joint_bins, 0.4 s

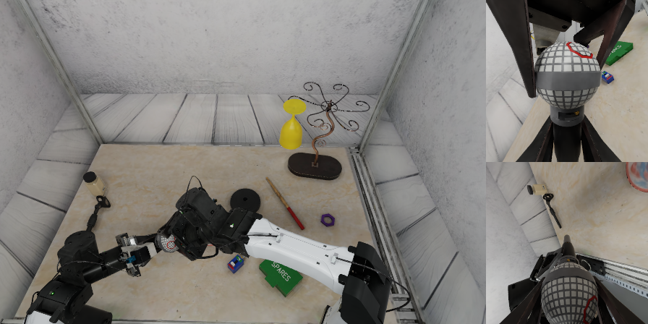R joints 62 91 78 -28 -13 89, 184 112 239, 16 75 -64, -30 -58 -76, 64. L joints -14 26 20 -16 36 52, 196 157 201, 59 -75 -30, -73 -34 -60, 32. Camera -131 -80 895, 66 2 -75, 2 -100 -1

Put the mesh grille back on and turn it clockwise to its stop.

128 127 129 124 128 117 245 128 128 128 128 128 128 45
